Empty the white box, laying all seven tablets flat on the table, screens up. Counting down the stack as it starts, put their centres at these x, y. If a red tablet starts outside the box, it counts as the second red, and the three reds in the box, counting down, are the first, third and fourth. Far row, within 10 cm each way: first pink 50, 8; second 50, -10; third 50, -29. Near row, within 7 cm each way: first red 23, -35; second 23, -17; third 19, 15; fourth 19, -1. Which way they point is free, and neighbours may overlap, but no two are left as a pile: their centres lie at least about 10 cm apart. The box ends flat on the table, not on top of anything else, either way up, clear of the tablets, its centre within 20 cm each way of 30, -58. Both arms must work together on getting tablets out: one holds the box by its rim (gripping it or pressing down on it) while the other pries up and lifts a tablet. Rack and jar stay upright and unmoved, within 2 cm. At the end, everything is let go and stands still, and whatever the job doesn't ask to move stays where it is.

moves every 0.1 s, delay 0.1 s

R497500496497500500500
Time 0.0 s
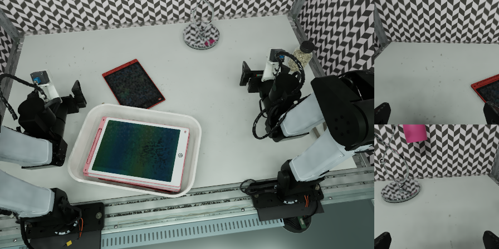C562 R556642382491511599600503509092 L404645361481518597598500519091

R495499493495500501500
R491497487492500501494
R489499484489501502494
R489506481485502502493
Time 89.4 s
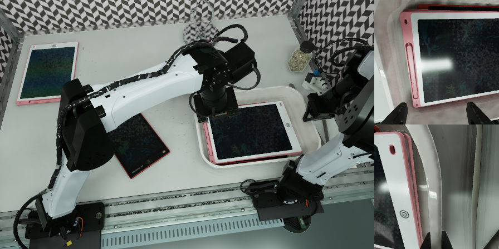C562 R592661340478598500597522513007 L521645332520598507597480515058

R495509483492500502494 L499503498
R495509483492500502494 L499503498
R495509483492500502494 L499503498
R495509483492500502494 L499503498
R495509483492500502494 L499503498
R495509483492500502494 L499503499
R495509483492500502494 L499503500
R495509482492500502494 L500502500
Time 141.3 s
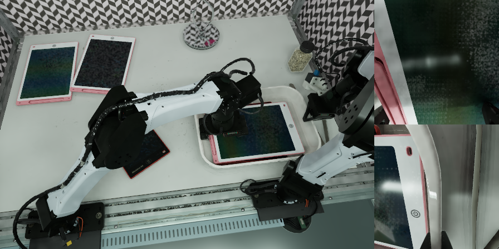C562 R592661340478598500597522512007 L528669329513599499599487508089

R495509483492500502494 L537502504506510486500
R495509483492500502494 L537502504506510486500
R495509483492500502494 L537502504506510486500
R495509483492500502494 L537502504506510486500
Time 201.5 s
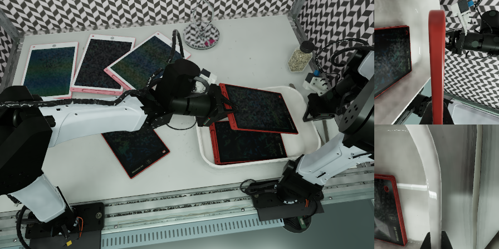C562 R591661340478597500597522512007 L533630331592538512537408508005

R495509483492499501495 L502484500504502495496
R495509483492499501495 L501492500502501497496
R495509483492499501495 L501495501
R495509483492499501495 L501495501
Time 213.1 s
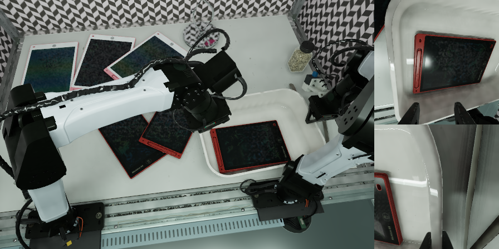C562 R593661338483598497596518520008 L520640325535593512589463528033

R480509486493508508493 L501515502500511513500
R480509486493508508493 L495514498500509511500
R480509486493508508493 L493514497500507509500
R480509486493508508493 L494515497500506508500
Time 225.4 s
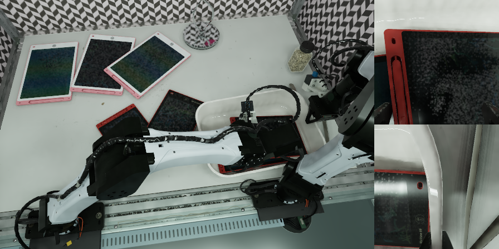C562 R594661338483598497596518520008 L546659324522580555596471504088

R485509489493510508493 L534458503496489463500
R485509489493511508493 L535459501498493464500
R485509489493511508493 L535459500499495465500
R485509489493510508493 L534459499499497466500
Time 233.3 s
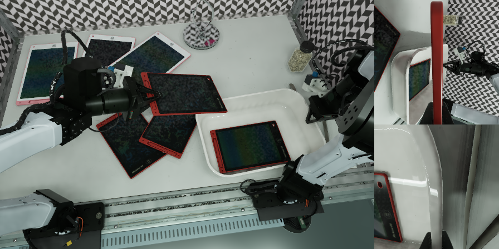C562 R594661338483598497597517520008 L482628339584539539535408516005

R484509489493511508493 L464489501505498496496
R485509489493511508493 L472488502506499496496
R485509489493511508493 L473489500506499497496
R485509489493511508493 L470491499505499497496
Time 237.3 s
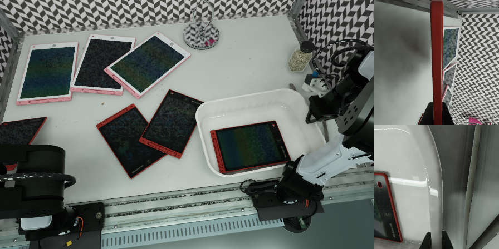C562 R594661338483598497597517520008 L376648298477543587488410542005

R485509489493511508493 L493511492507496506496
R485510488493511508493 L495509497507499506496
R485509489493511508493 L495508500506500506496
R484509489493511508493 L497511500505499505496
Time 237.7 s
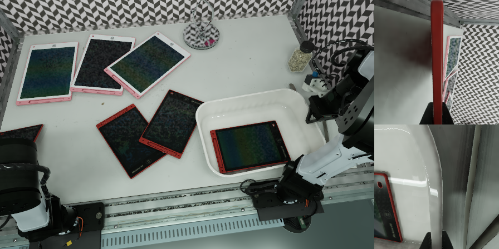C562 R594661338483598497597517520008 L375655295472540587488408538005

R484509489493510508493 L498510499500499503514
R484509489493511508493 L498509498495499501511
R485509489493511508493 L498509498491499499523
R485509489493511508493 L498507499491498498514
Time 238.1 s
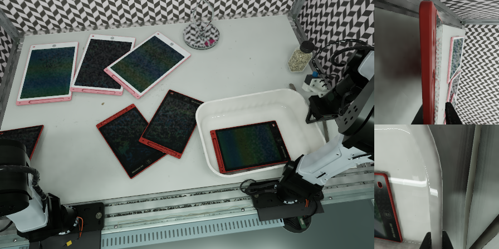C562 R594661338483598497597517520008 L375658295471542586490410541019

R485509489493511508493 L500510500488498496514
R484509489493511508493 L500513499486497494507
R484509489493511508493 L499516498484497493510
R485509489493511508493 L498517497483496493507
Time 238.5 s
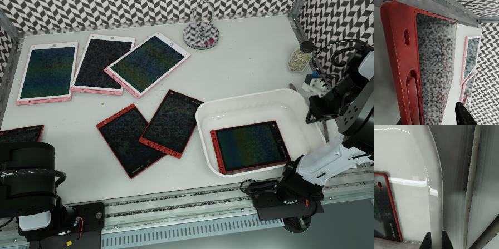C562 R594661338483598497597517520008 L375661295473558577489419557039

R485509489493511508493 L497519497482496493510
R485509489493511508493 L496519496481495494507
R484509489493511508493 L496513485486495496500
R484509489493511508493 L497507474491494498500
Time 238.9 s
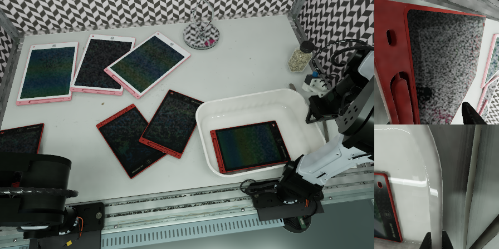C562 R594661338483598497597517520008 L377667295479573565485432572048

R484509489493511508493 L499502467495495499500
R485509489493511508493 L502499468496500500500
R485509489493511508493 L504489475498503500500
R485509489493511508493 L506482481498505501500
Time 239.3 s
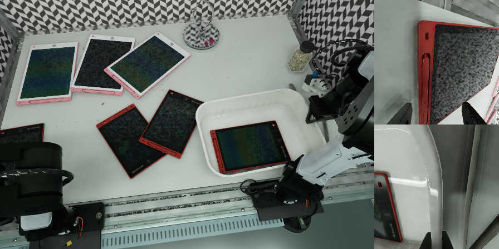C562 R594661338483598497597517520008 L377668285476577559477437574048

R485509489493511508493 L506466490498505501500
R484509489493511508493 L506455496499505500500
R484509489493511508493 L506464500500503499500
R484509489493511508493 L507480502502501497500
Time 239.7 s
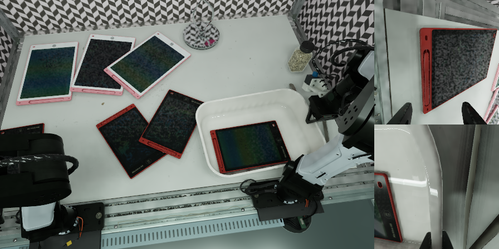C562 R594661338483598497597517520008 L376655279474579555483440578048

R485509489493511508493 L510496504503500494500
R485509489493511508493 L507499503503500496500
R485509489493511508493 L502498502
R484509489493511508493 L500498501
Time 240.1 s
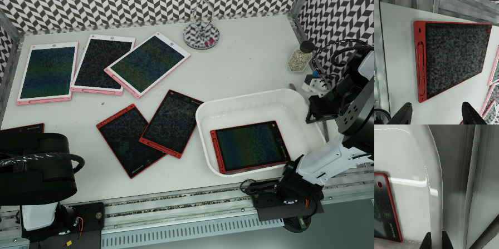C562 R594661338483598497597517520008 L378655280477580556481440578048

R484509489493511508493 L499498501
R485509489493511508493 L498498501
R485509489493511508493 L498498501
R485509489493511508493 L498498501
R484509489493511508493 L498498501
R484509489493511508493 L498498501
R485509489493511508493 L498498501
R485509489493511508493 L498498501
R485509489493511508493 L498498501
R484509489493511508493 L498498501
R484509489493511508493 L498498501
R485509489493511508493 L498498501
R485509489493511508493 L498497501
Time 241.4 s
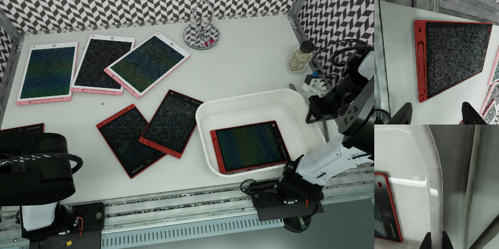C562 R594661338483598497597517520008 L378655280478580557481440577048

R485509489493511508493 L498497502
R484509489493511508493 L498497502
R484509489493511508493 L498497501
R485509489493511508493 L499497501
R485510489493511508493 L499497501
R485509489493511508493 L499497501
R484509489493511508493 L500492511500505500500
R484509489493511508493 L500486521499509500500
R484509489493511508493 L500481532497514500500
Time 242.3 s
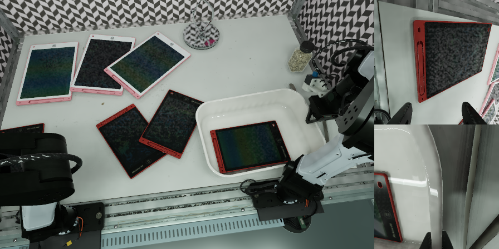C562 R594661338483598497597517520008 L378654283481579558486439578048

R485509489493511508493 L500479537495515499500
R485509489493511508493 L500485527495510498500
R485509488493511508493 L500489526495508498500
R485509489493511508493 L499492528494507497500
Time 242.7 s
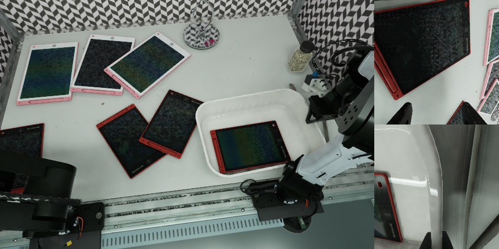C562 R594661338483598497597517520008 L379648294492581558501442581048

R484509489493511508493 L499493529494508499500
R484509489493510508493 L498492532494508501500
R484509489493511508493 L499492533494507502500
R485509489493511508493 L500492537494509502500
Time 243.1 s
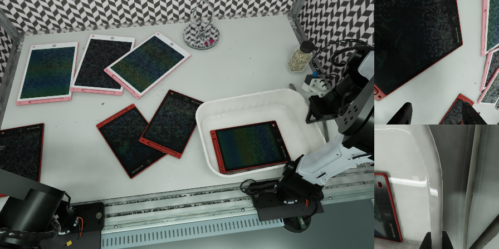C562 R594661338483598497597517520008 L381645304503583555513445582048

R485509489493511508493 L502493538495508503500
R485509489493511508493 L504494538495507503500
R484509489493511508493 L507494539495507504500
R484509489493511508493 L501495528497503504505
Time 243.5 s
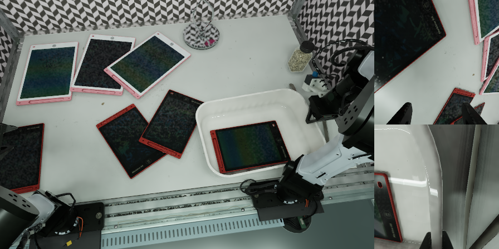C562 R594661338483598497597517520008 L386643319513586549528450582048

R485509489493511508493 L503496528498502504505
R485509489493511508493 L509496529497503504500
R485509489493511508493 L515495537497506504500
R484509489493511508493 L509495530498504504500
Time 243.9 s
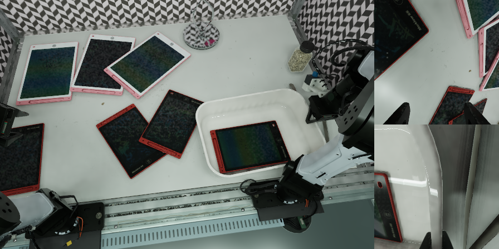C562 R594661338483598497597517520008 L390643327516588545536452580053

R485509489493511508493 L509496527499502504500
R485509489493511508493 L514497528498503504500
R485509489493511508493 L522496533498505505500
R484509489493511508493 L515496528499503504500
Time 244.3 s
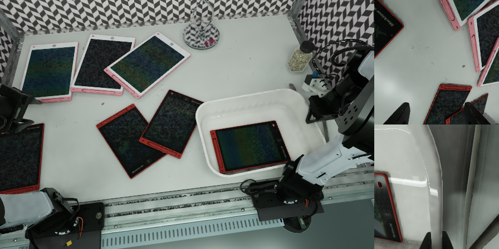C562 R594661338483598497597517520008 L397642335519589541544455578053

R484509489493511508493 L515497525500502504500
R484510489493511508493 L519497525500502504500
R485509489493511508493 L526497529499504505500
R485509489493511508493 L520497525500503504500
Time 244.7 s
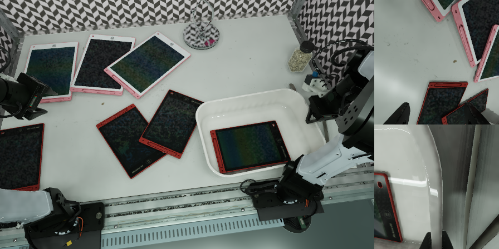C562 R594661338483598497597517520008 L407641344522591536553458573053

R485509489493511508493 L519497523500501504500
R484509489493511508493 L523498521500502504500
R484509489493511508493 L531497524500504504500
R485509489493511508493 L524498520500502504500
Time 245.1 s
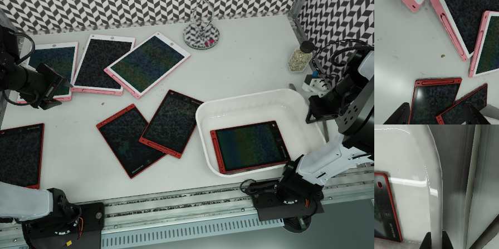C562 R594661338483598497597517520008 L415641349523591533559460570053

R485509489493511508493 L523499518500501504500
R485509489493511508493 L526499517500501504500
R484509489493511508493 L534498519500503504500
R484509489493511508493 L527499515501502503500
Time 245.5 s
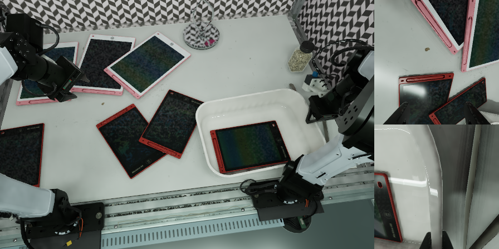C562 R594661338483598497597517520008 L425640354524592530565462566053

R484510489493511508493 L526499513500501503500
R485509488493511508493 L528500511500501504500
R485509489493511508493 L536499513500502504500
R485509489493511508493 L529500509500502503500
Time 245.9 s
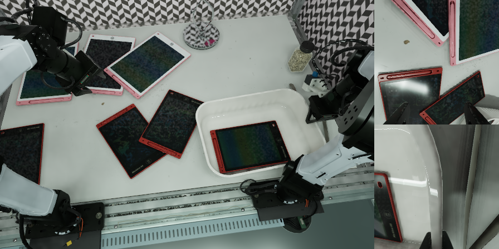C562 R594661338483598497597517520008 L436640357525593528570463561053

R484510489493511508493 L527501506500501503500
R484509489493511508493 L529501505500501504500
R484509489493511508493 L536501506499502505500
R485509489493511508493 L530502505500501504500
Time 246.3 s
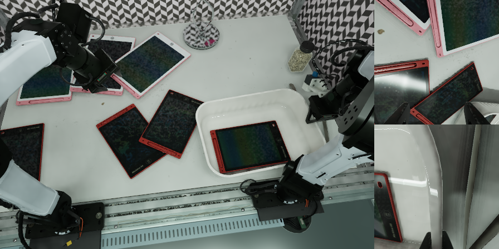C562 R594661338483598497597517520008 L450640359526593525575464555053

R485509489493511508493 L528502502499501504500
R485509489493511508493 L529503500499500504500
R484509489493511508493 L536502501500501504500
R485509489493511508493 L530503500500501504500
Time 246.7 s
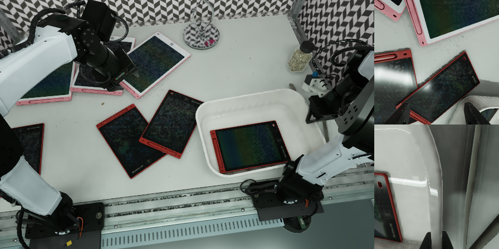C562 R594661338483598497597517520008 L461640359526594522579466551053

R485509489493511508493 L529503497500501504505
R485509489493511508493 L529502496500500504505
R484509489493511508493 L535502495500501504500
R484509489493510508493 L529503496500501504500
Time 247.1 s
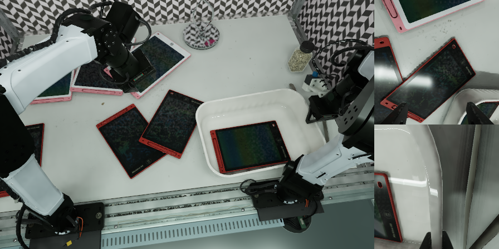C562 R594661338483598497597517520008 L473640357526594520582467546057

R484509489493511508493 L528504494500501504500
R485509489493511508493 L528505492500500504500
R485509489493511508493 L534504490500501505500
R485509489493511508493 L528504492501501504500
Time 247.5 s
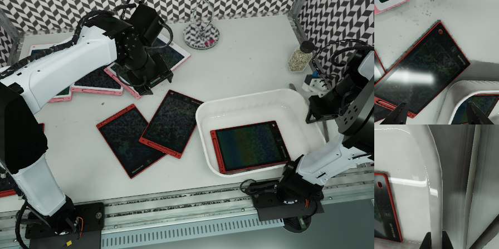C562 R594661338483598497597517520008 L484640353526595517586469541057

R484510489493511508493 L527505490501500504500
R484509489493511508493 L526505488501500504500
R485509489493511508493 L533504487501501504500
R485509489493511508493 L527504490501501504500
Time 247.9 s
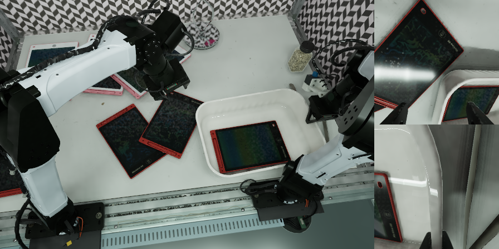C562 R594661338483598497597517520008 L495640349526595515588470536057

R485509489493511508493 L526506487501500504500
R484509489493511508493 L525507485500500505500
R485509489493511508493 L531507482501501505500
R485509489493511508493 L525506486501500504500
